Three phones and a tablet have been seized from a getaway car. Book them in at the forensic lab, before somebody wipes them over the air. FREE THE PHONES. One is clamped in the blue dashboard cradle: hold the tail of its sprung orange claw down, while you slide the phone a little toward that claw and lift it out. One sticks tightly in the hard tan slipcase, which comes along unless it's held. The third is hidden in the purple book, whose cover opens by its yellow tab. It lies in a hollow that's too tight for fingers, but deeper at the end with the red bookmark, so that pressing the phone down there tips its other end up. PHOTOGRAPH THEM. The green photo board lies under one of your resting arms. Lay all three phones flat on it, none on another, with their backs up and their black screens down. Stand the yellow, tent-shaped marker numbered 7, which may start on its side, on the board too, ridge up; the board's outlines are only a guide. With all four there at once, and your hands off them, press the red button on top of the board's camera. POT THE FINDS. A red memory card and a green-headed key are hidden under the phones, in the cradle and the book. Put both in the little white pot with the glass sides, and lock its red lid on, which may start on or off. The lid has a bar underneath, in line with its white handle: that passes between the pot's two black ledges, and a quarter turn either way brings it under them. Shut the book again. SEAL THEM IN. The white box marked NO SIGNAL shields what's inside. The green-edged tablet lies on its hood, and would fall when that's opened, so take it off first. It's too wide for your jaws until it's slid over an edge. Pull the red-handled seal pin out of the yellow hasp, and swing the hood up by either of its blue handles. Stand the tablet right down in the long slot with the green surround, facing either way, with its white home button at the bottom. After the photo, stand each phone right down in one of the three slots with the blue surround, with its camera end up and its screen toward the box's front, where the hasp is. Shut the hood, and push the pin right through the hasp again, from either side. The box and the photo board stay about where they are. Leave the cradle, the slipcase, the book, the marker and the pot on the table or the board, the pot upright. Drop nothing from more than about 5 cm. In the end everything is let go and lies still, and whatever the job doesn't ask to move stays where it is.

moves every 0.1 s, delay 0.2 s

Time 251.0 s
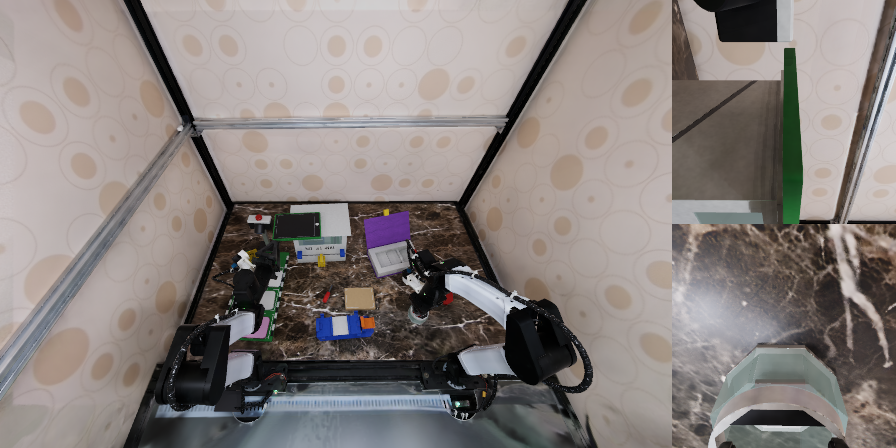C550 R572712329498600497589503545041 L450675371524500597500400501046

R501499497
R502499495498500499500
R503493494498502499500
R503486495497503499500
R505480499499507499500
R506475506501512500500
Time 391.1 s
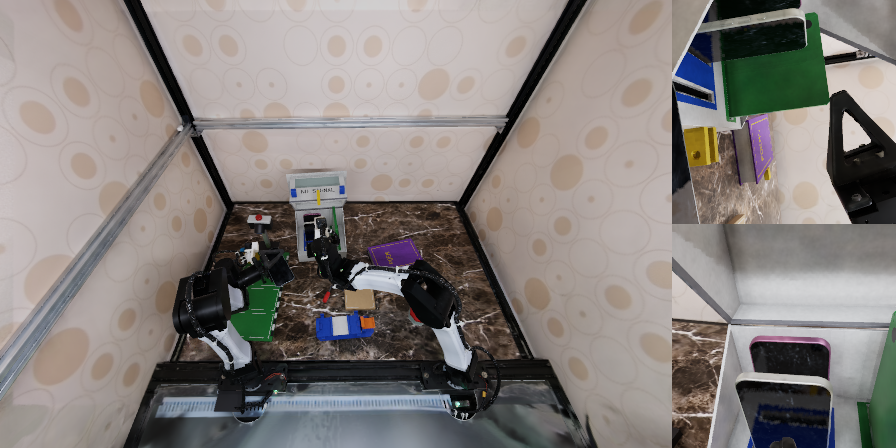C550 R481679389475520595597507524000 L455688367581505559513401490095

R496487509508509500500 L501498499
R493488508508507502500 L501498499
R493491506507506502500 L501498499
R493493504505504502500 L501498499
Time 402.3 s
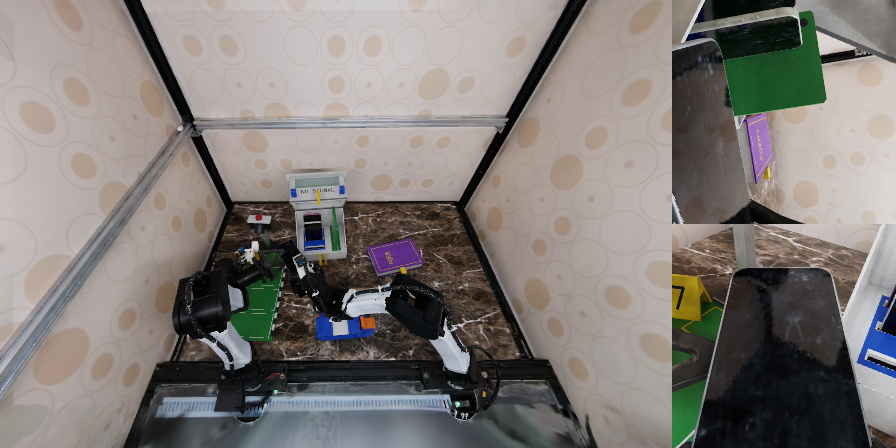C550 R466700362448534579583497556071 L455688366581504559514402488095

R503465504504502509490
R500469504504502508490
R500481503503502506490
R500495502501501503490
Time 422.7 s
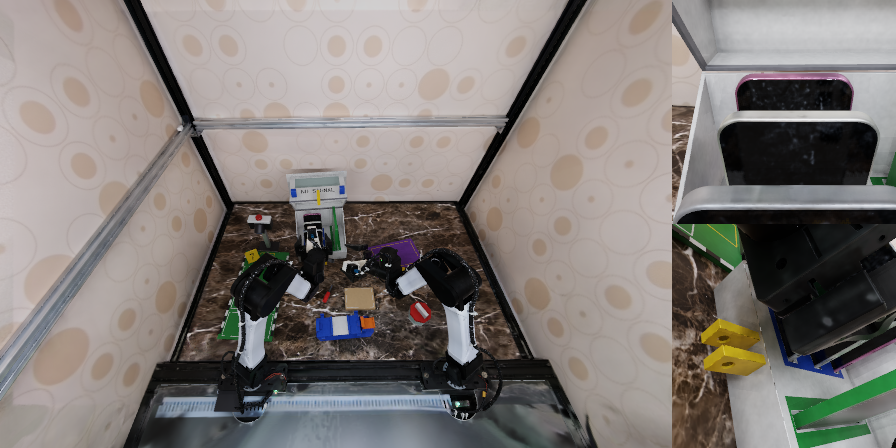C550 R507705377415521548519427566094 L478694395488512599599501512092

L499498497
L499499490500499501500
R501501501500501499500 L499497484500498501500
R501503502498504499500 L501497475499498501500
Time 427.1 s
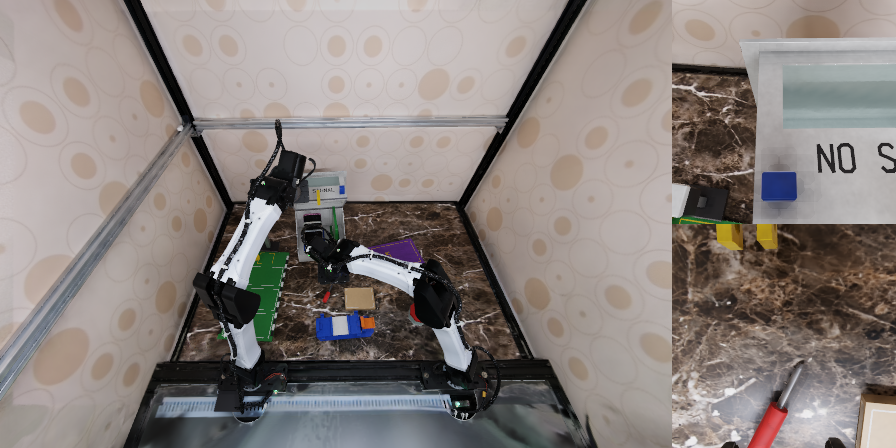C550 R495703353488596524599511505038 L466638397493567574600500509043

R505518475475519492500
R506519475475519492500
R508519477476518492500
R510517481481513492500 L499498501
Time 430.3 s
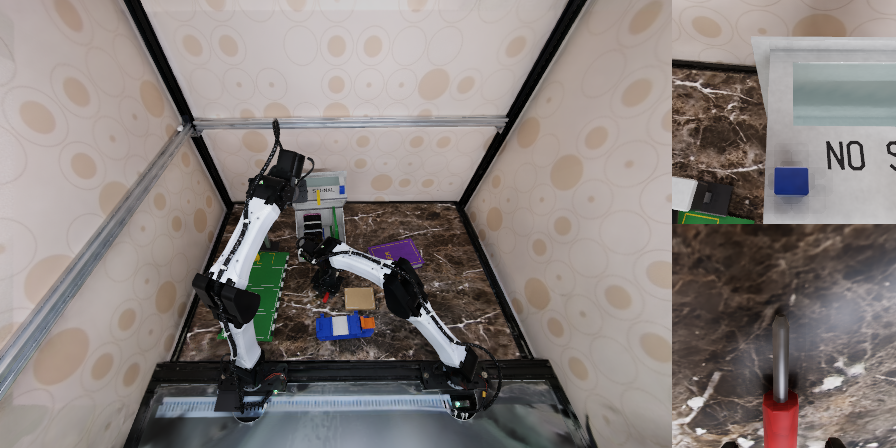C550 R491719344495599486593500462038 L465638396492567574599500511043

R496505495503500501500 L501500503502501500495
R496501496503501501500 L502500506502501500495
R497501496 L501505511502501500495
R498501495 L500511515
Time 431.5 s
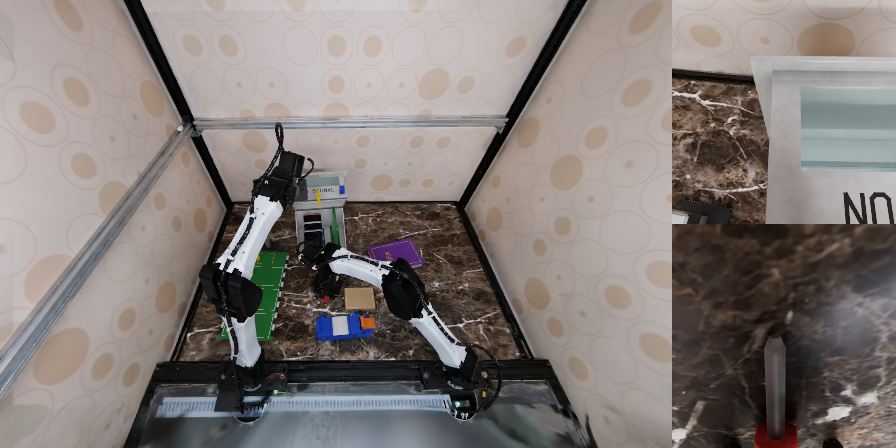C550 R491723343495599489593500462035 L464644405491566575599501512037

R499501498499500500494 L503509499498502500500
R499501499499500501494 L503509499498502500500
R499501499499500501494 L503509499497502500495
R500501500499500500494 L502506498498502500495
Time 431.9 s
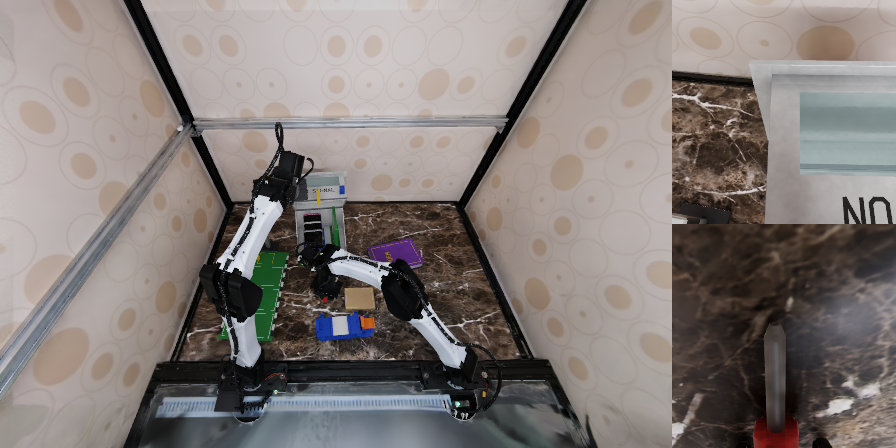C550 R491723342496599489593500462027 L464644405491565575599501512037

R500501500500500500494 L502502499499502500494
R500501501500500500494 L501502499499501500494
R500501501500500500494 L500500499500500500494
R500501501500500500494 L499500499500500500494
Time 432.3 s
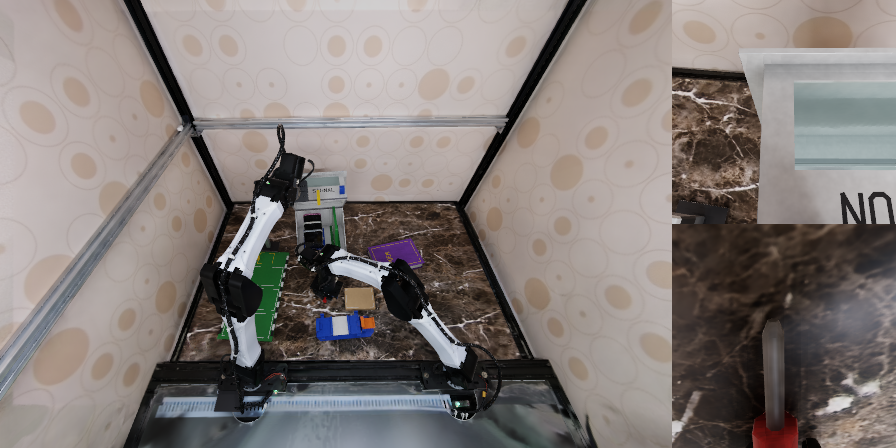C550 R491723342495599489593500462018 L464646405492567574600501510029

R500501501500500500494 L499500499500500500494
R500501501500500500495 L499499499500500500494
R500501501500500500495 L500498499500500500494
R500501501500500500507 L500498499500500500494
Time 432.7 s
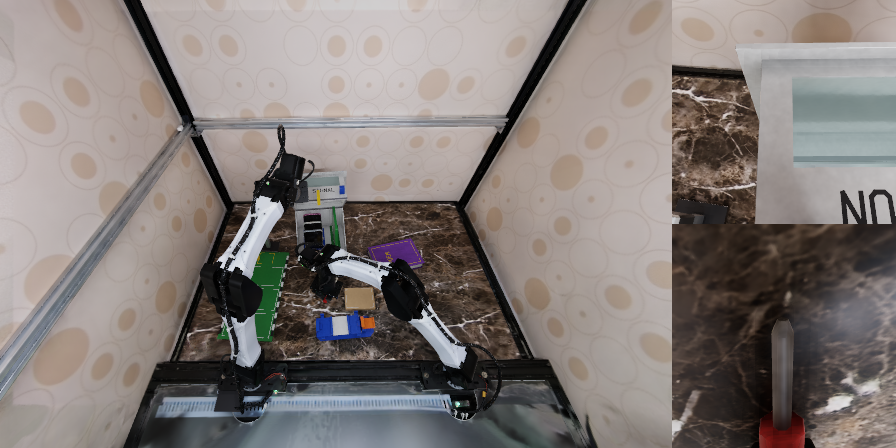C550 R491723342495599489593500462015 L464646405492567574600501510021

L500497499500500500494
L500497499500500500495
L500498499500500500495
L500497499501500500507
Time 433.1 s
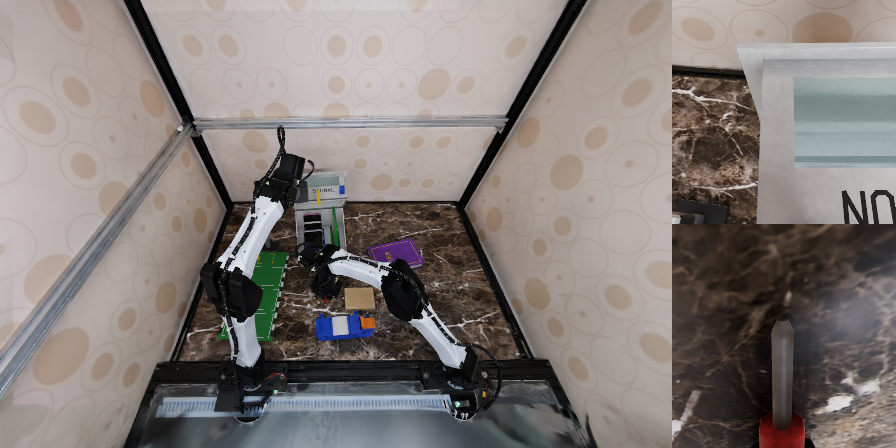C550 R491723342495599489593500462015 L464646405492567574600501510018

L500498499
L500498499
L500498499
L500498499
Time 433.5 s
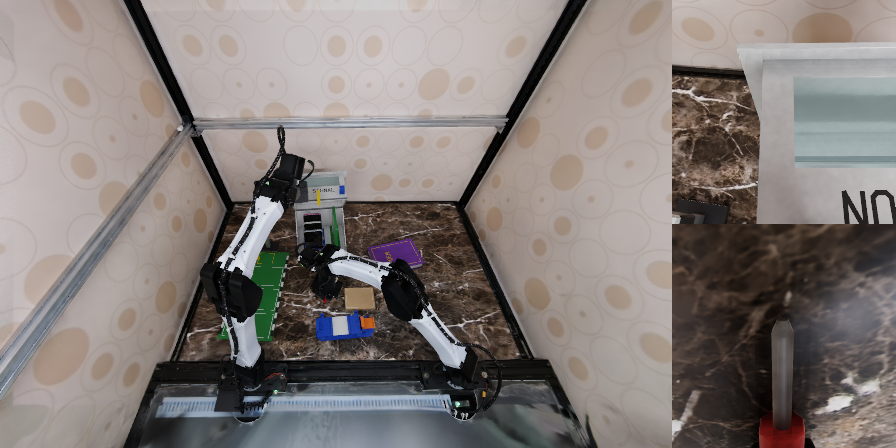C550 R491723342495599489592500462015 L464646405492567574600501510018

L500498499
R502499499 L500498499
R504499498499500498500 L500498500
R505491498 L500497500
R506483498500499497500 L500496501
R503472502506497499500 L501494502503499499500
R502461504511494501500 L502492502505499499500
R503461504514492502500 L502493500507499498500
R504458503516491503500 L502493498509498498500
R504459503517490504500 L502493496509498499500
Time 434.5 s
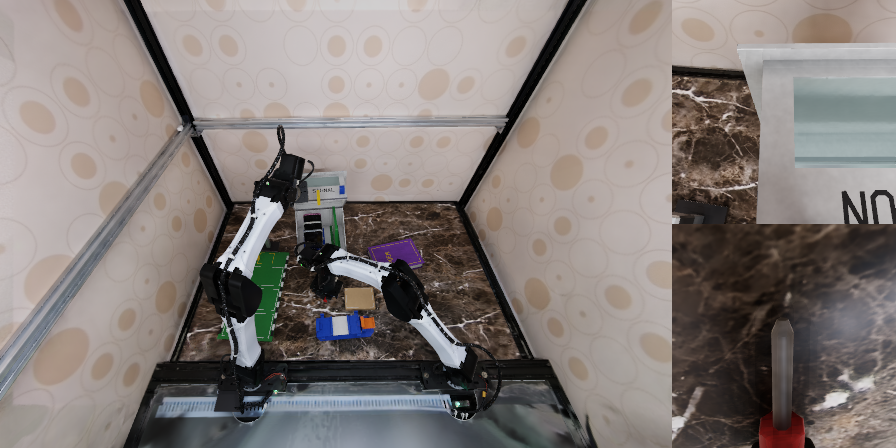C550 R491722342497600491593499464015 L464646405492567574600501510018

R503463505518490504500 L502492496509498498500
R510466505520488501500 L503497488510498498500
R516467504522485499500 L504502480512497498500
R522466506524483497500 L504509473512497498500
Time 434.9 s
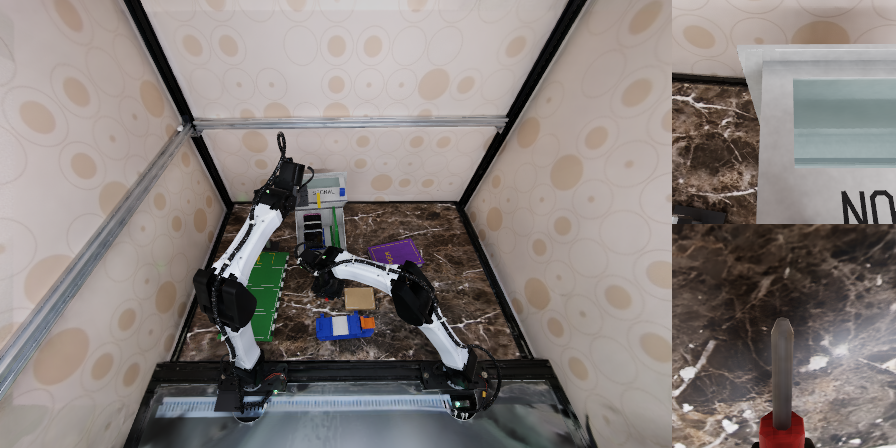C550 R493716341497600502596504472015 L465647403492562578600500510018

R523464510525481497500 L505514469511497497500
R523465515526481496500 L505519470510497497500
R523467518526481495500 L505521472510497497500
R523469521525481494500 L504523476511497496500
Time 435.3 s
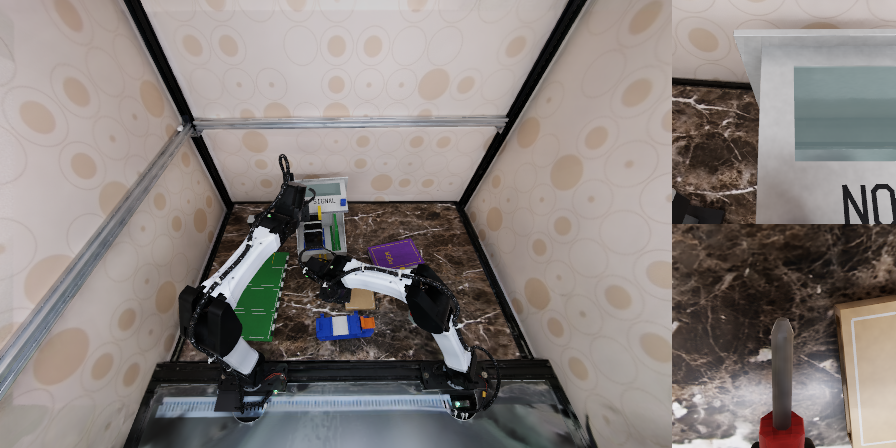C550 R501713339501598518599502488015 L465653394492553584600500510018

R523470523525481494500 L505525479511498496500
R523470526525481493500 L505528482511498496500
R523469529525481493500 L505529485511498496500
R522469532525482492500 L505532489511498496500
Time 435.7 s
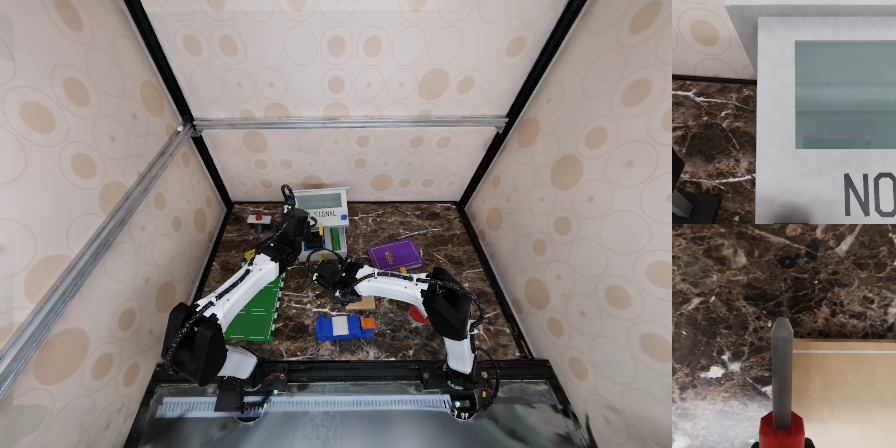C550 R510711342503594535600494506015 L466662385491545589600500510018

R521469533526482492500 L505535491510498496500
R521469537526483491500 L504538493509499496500
R520468538526483491500 L504542495508499496500
R517466539526484491500 L504543499508499497500
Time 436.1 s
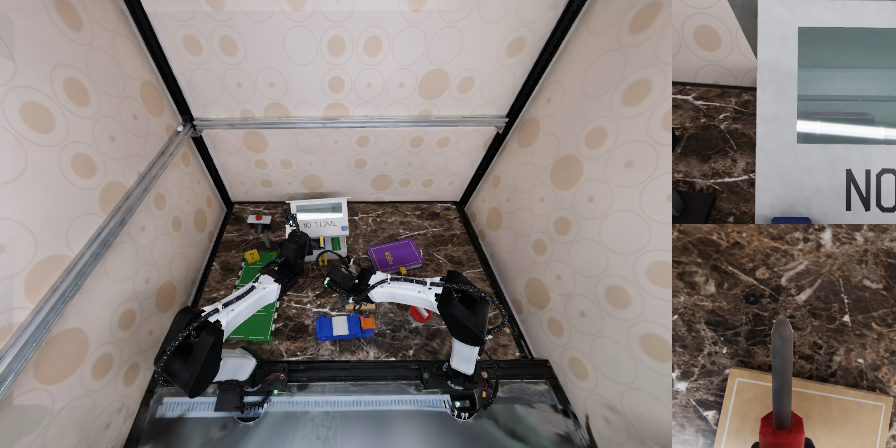C550 R517710347504586550595482524015 L467671380491533594599498510018

R516465539527484492500 L504545501507499497500
R513464540527484492500 L503543505507500497500
R511463541528485492500 L504538507507501497500
R507461541528485492500 L503529509508501497500
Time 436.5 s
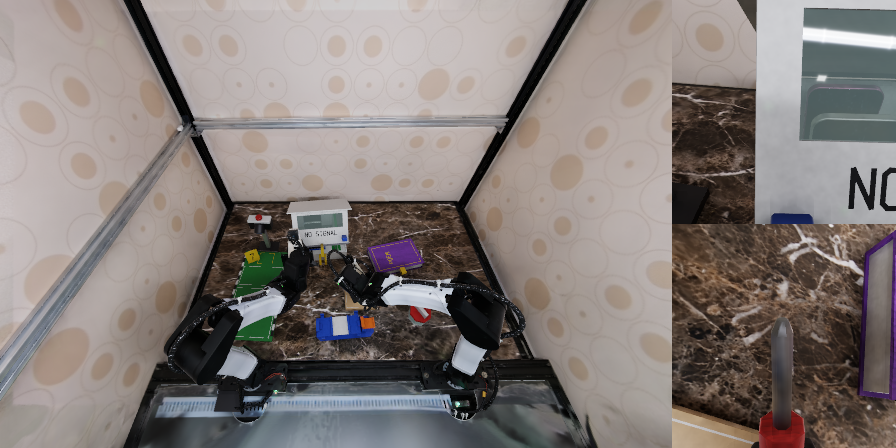C550 R524709354503577564587467536015 L467683378490524596599498511018

R506460541529485492500 L503524510508501498500
R504458540529486492500 L501521510507501499500
R502456540530487492500 L501521510505501499500
R499459537527489493500 L500520509503501500500
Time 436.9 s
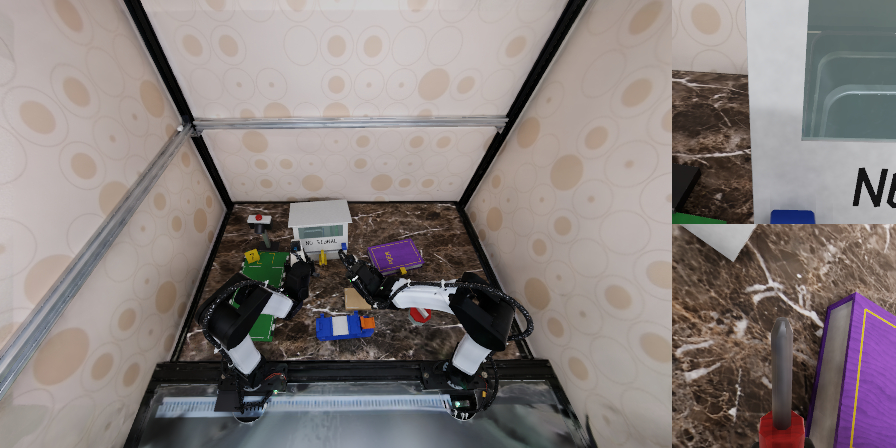C550 R529708363499565576575450544015 L467695379489520597599498511018

R499464533524491493500 L500520508
R499470525519495496500 L500516506
R501479517513497497500 L500516505499501500500
R502483512510499498500 L500517504
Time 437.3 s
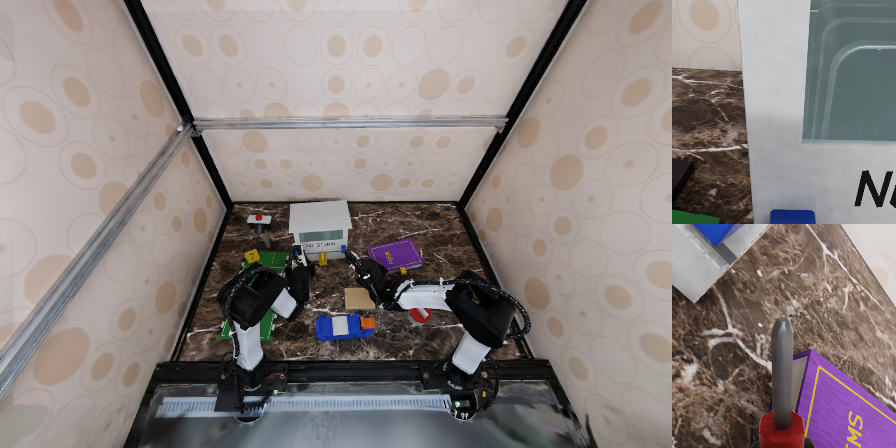C550 R529704371494551586563435543015 L467701380489517598599499511018

R504485510508500499500 L500519504497501500500
R505487508506502500500 L500521504496501501500
R505487507505503501500 L499522503495501501500
R504486506505503502500 L499523503495500501500
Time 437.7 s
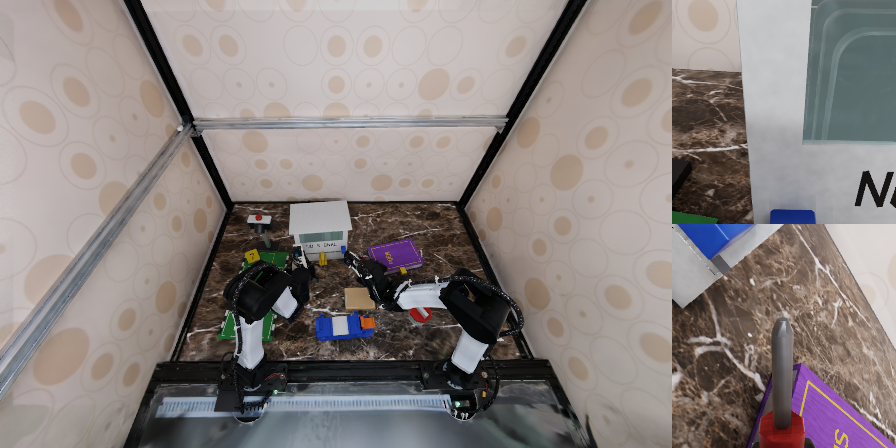C550 R530705373493547588557430542015 L467702381490516598599498511018

R504486506505503503500 L499524502494500502500
R504485506505503503500 L499524502494500502500
R504485506505503503500 L500524502493500502500
R504485506505503503500 L500523501493501502500
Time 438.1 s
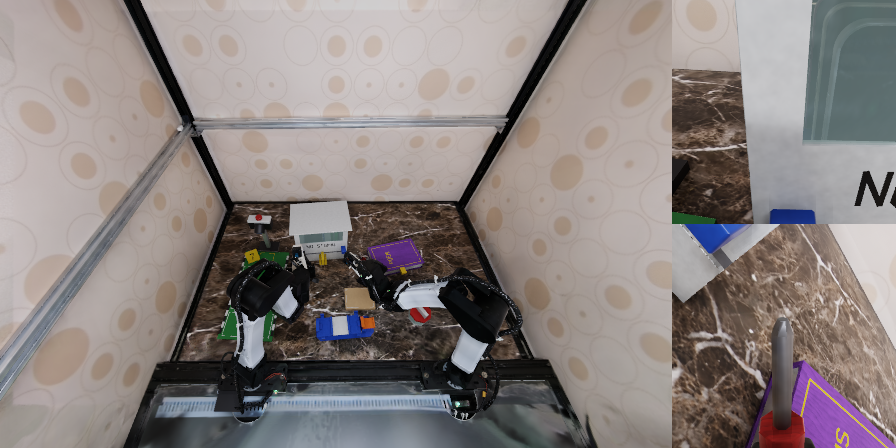C550 R530705373493548588556429543015 L467703381490515598599498510018

R504485506505503503500 L500523501493501502500
R504485506505503503500 L500523501493500502500
R503485506505503503500 L499523501493500502500
R502486504504502503500 L500520500493500502500
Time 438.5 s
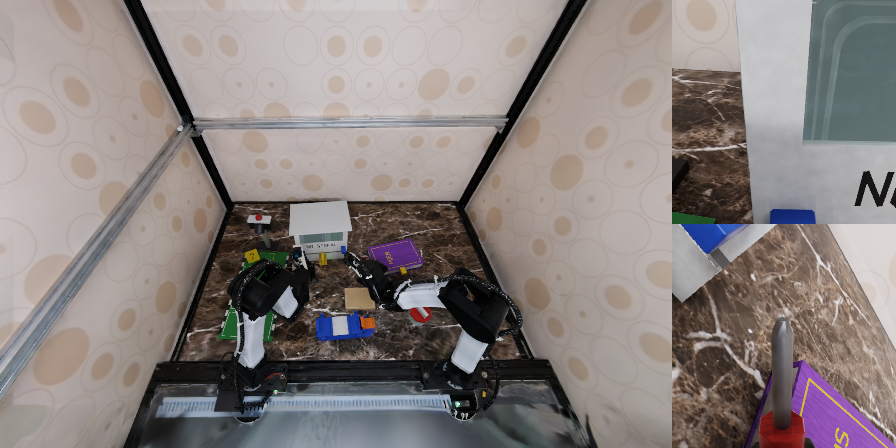C550 R530705374494547588556429542015 L467703381490515598599498510018

R501488503503501502500 L500516499494501501500
R500490502503501502500 L500514498495500501500
R499492501 L500514498495500501500
R499496500 L499514498495500501500
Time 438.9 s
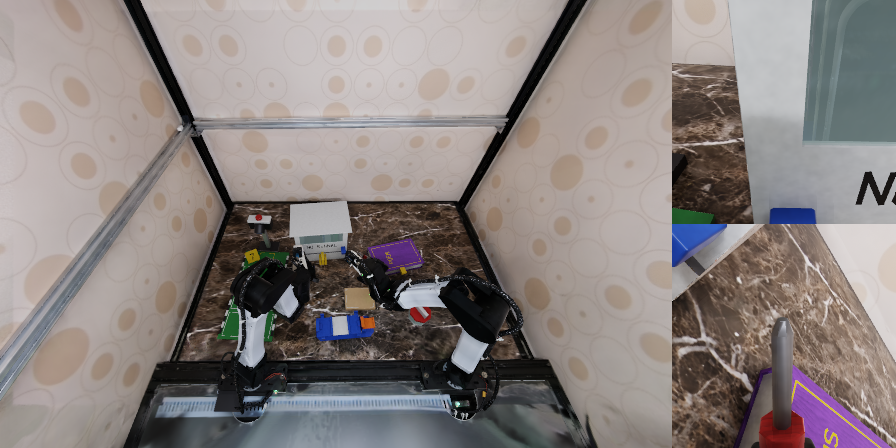C550 R531703375495545589558429539015 L466705382490516598599499511018

L499514498495500501500
L499514498495500501500
L499514498495500501500
L499514498495500501500
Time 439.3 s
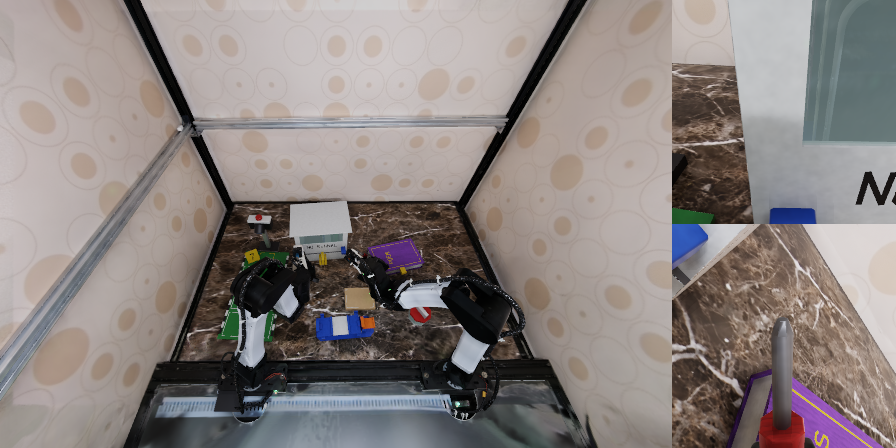C550 R531702375495543590559428537015 L466705382490516598599499511018

L499514498495500501500
L499514498495500501500
L499514498495500501500
L499514498495500501528
L499514498495500501528
L500509499497500501516
L500496501
L501491502503500498500
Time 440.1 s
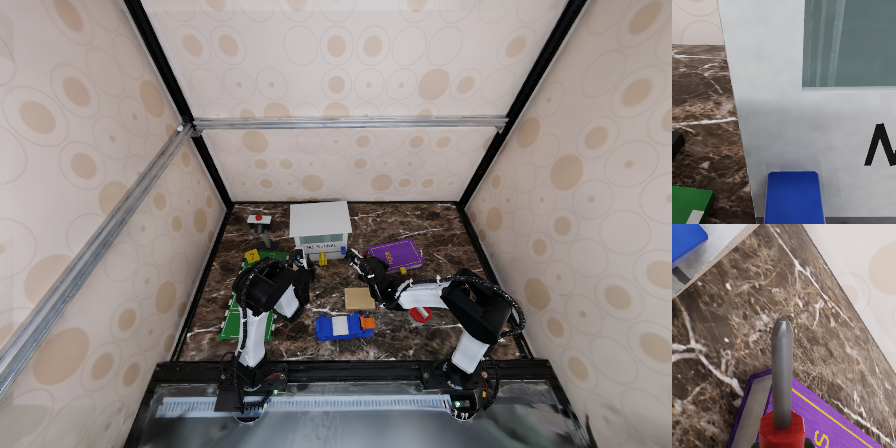C550 R531702375495543590559428537015 L466710381490523597599502510045

L501490502503500498500
L500491502503500499500
L500491502503500499500
L500491499503499499500
L500491497502499499500
L500489488501498500500
L499488479
L499490474499498502500
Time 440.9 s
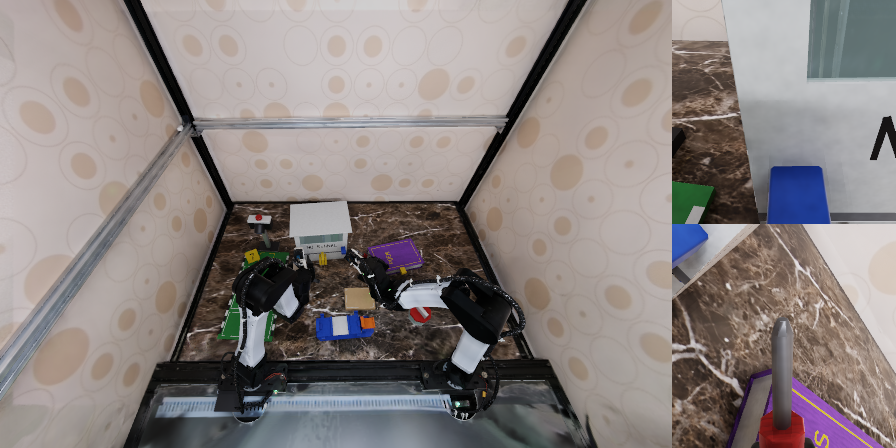C550 R531702375495543590559428537015 L466710381490523597599501510045

L500493475498498502500
L499496478497498502500
L498498481497498502500
L497503486497498503500
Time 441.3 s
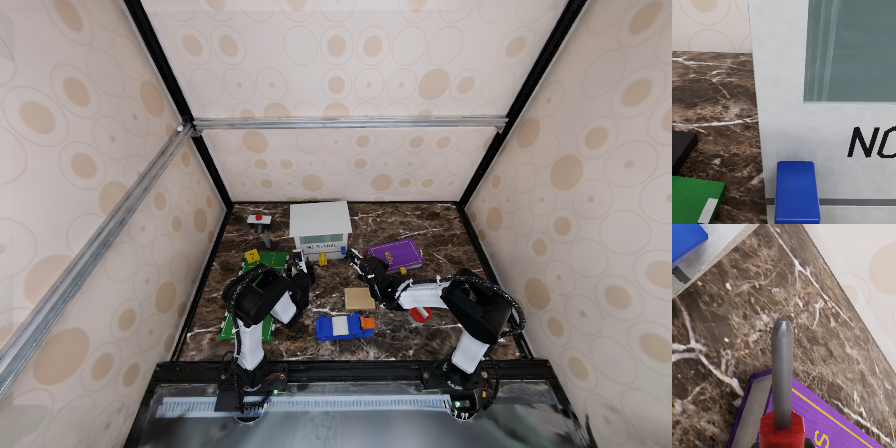C550 R531702375495543590559428537015 L467704375490521597599500510045

L498504488497498503500
L499504489497499502500
L501501488
L501499488499500501500
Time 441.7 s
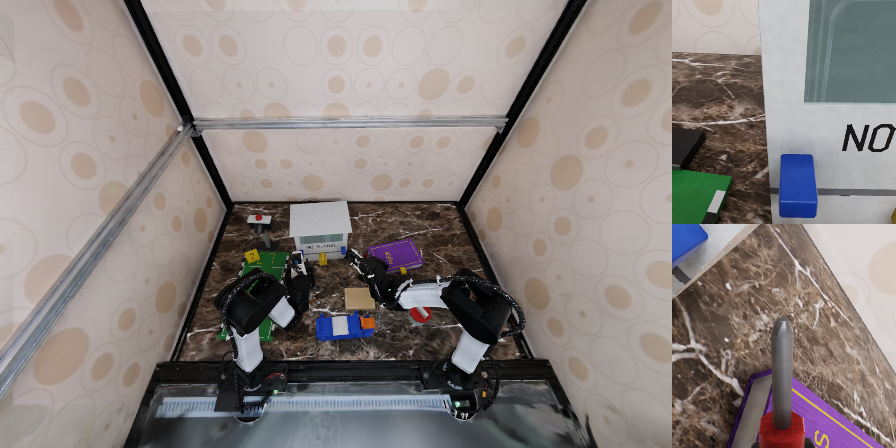C550 R531702375495543590559428537015 L467703372489521597599500511045

L500501490
L500503492
L500502494499500501500
L501501494
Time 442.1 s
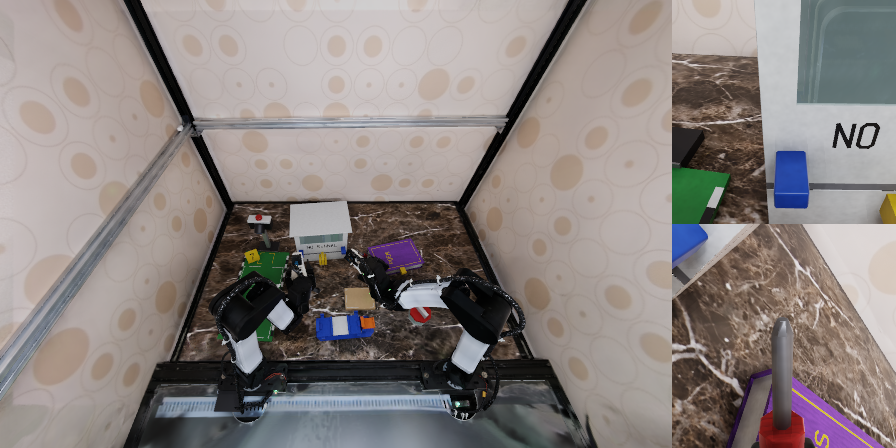C550 R531702375495543590559429537015 L467701370490520597599499510045

L500502494
L500503495
L500503495
L500504495
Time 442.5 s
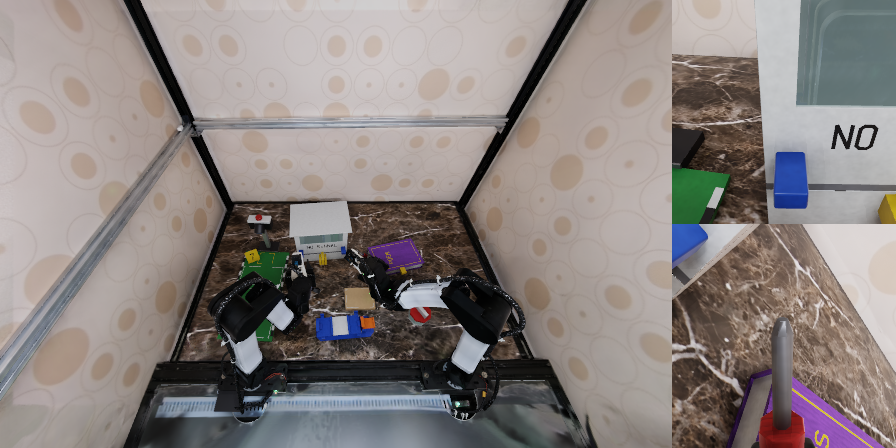C550 R531702375495543590559429537015 L468701370490520597599499510045

L500504495
L500503495
L499502497
L499501499
hold
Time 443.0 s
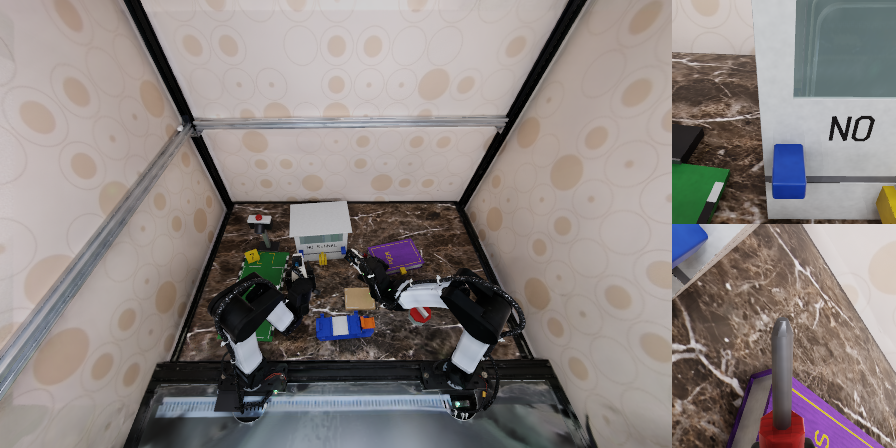C550 R531702375495543590559429537015 L468701369491521597600500510045

hold
hold
hold
hold
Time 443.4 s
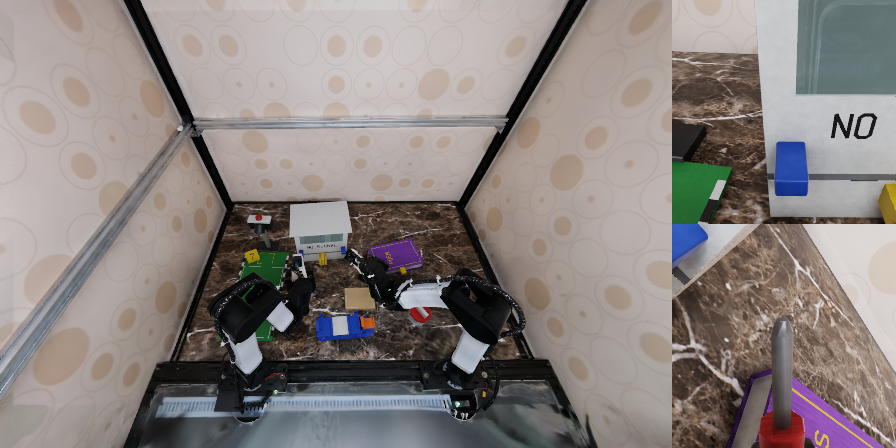C550 R531702375495543590559429537015 L468701369490521597599500510045

R498499501501499498504 L503503500498504502500
R497497503502498497500 L506506500495507504500
R492499505504495492500 L508509499492514508500
R488501508506492488500 L510510499489519512500
R486504508506492486500 L507509498489519512500
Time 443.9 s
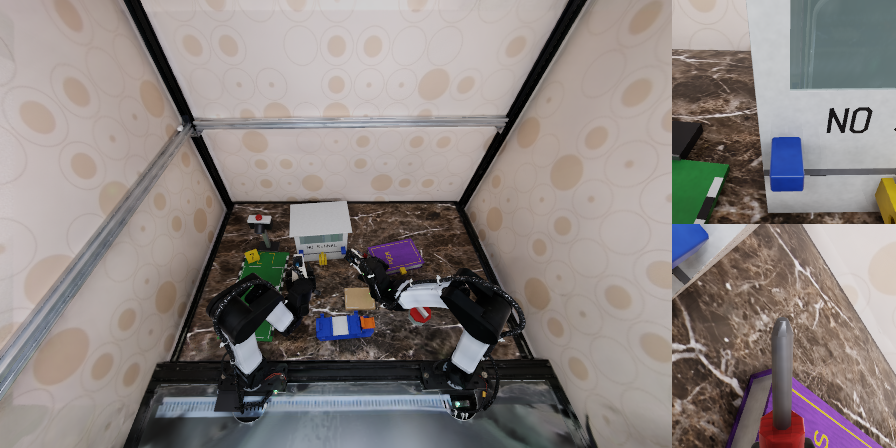C550 R531701375495543590558428538015 L469702369493523597600501507045

R486508507505492485500 L508509497490518512500
R485507506505492486500 L508510496490518511500
R484504507505492487500 L507511495490517511500
R481507509506491484500 L506507494490519512500
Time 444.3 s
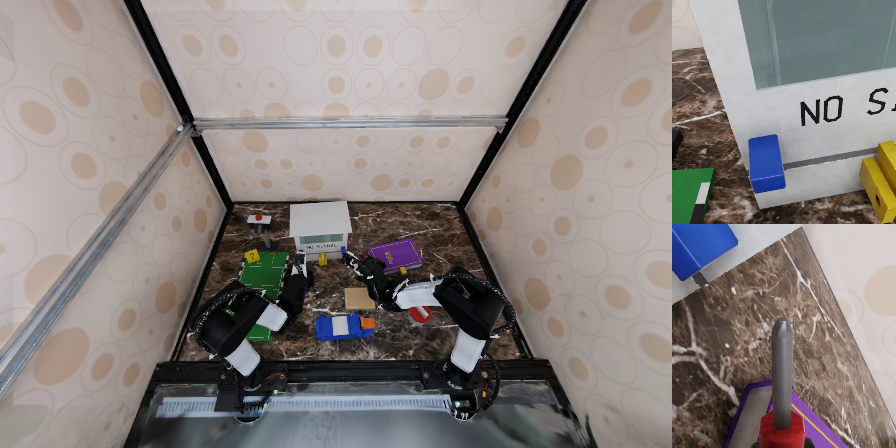C550 R529703377494540591547420538015 L470702369504530595599510492045

R478509510507489481500 L508503493490522512500
R475512511507488479500 L508500492489524513500
R475512510507487477500 L511498492489525513500
R475512511507487478500 L513495492490526513500
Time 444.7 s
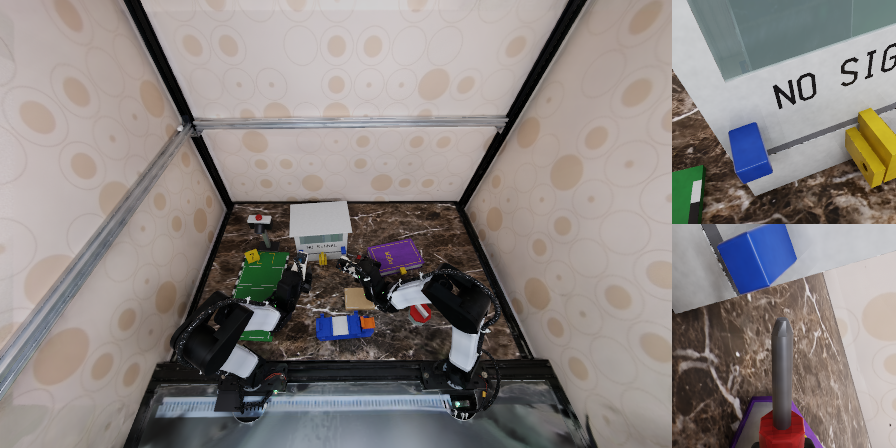C550 R526707378492539592530413539015 L470702367515539591596518476045

R475513510506488479500 L514493492491527513500
R474514509505490482500 L513493490491527513500
R473514508503492485500 L513492490491527513500
R471511506502494490500 L513491489491527512500
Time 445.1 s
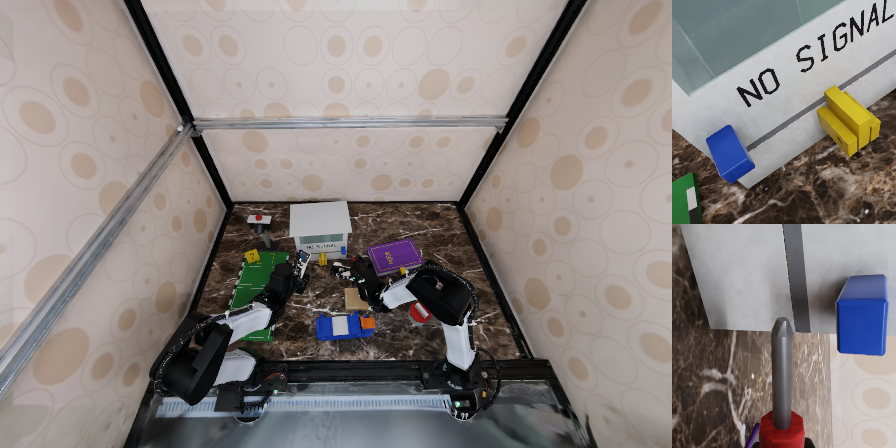C550 R521712381491537593508408537015 L471700365527549583586526456045

R472509506501497494500 L512490489492527512500
R475507504501498496500 L510490488492526512500
R480508502500499496500 L510489487492526512500
R487510500499499496500 L509488487492526512500
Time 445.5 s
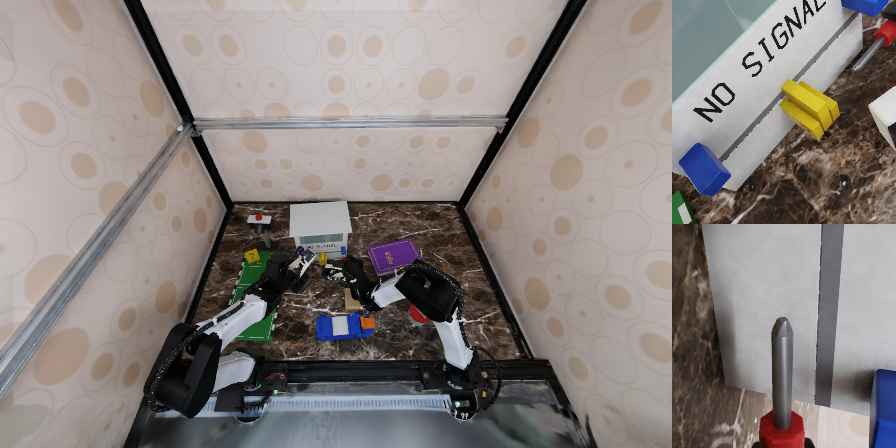C550 R513713383488535593499406535015 L473698362538560571570531436045

R491510500499500496500 L509489488492526512500
R494510500499500497500 L507492488491526512500
R495510500499500497500 L506496488490525512500
R495510500499500497500 L505497489490525512500
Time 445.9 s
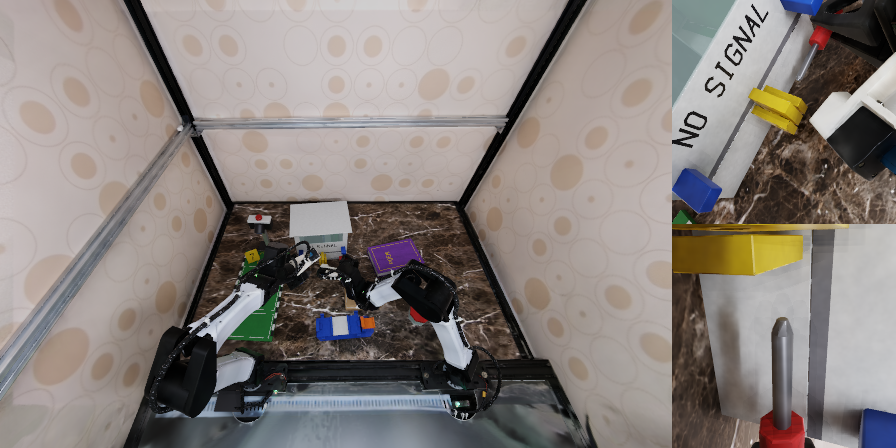C550 R510713383487534593499406535015 L474693360543569558551534421045

R495510500499500497500 L505496490490525512500
R495509500 L505495494491524511500
R496508499 L504495497492522509500
R499505500 L503497496494517505500
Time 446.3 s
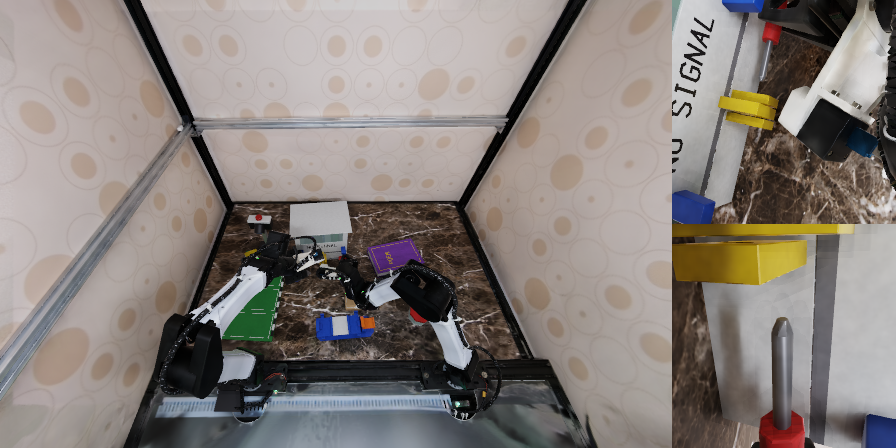C550 R509713383488535593498406535015 L475691359544579542527533410045

L502498497495512503500
L503497499497509501500
L505494504498507500500
L505494505499506499500
